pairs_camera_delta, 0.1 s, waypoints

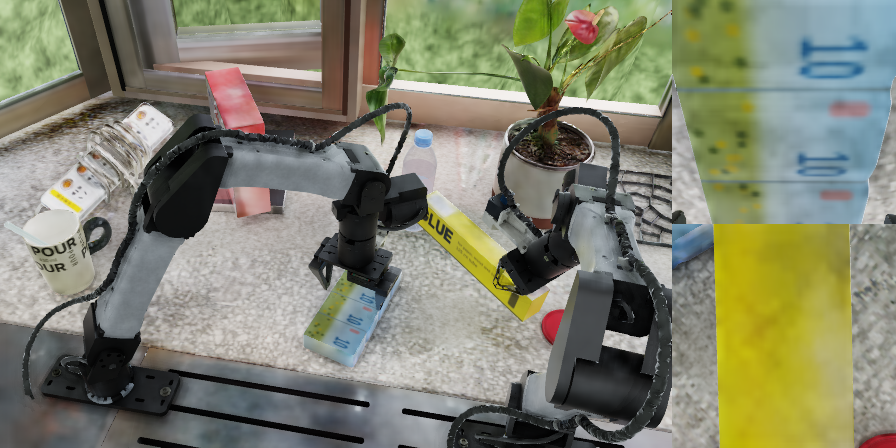R 268 84 954, -31 37 87, 82 -37 45, 34. L 28 113 1002, -3 75 66, 90 32 -31, 93. Camera 833, 2 -73 -68

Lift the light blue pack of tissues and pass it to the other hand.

R: position x=-1 y=+0 z=+0 grip=-13 | L: position x=-6 y=-7 z=+2 rotation rx=-3.4 ry=+6.5 rz=-6.4
